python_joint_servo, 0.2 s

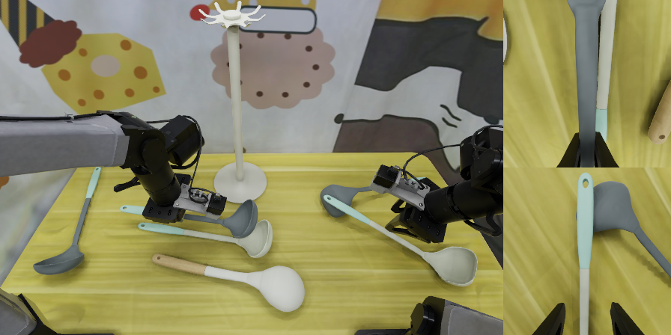R joints -22 66 41 -53 -22 -78, 219 -323 87, 32 29 -90, 83 -54 12, 45. L joints -37 96 63 -51 0 64, 250 129 57, 8 -5 -100, -98 18 -9, 13. Camera -55 -26 552, 67 -1 -75, -1 -100 0
right.servo_j([-0.387, 1.151, 0.719, -0.924, -0.388, -1.361])
right.gripper.move(0.045)
left.servo_j([-0.648, 1.670, 1.103, -0.898, 0.008, 1.110])
left.gripper.move(0.013)

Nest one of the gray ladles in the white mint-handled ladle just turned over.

right.servo_j([-0.388, 1.149, 0.712, -0.945, -0.384, -1.352])
right.gripper.move(0.044)
left.servo_j([-0.648, 1.702, 1.088, -0.927, 0.023, 1.102])
left.gripper.move(0.000)
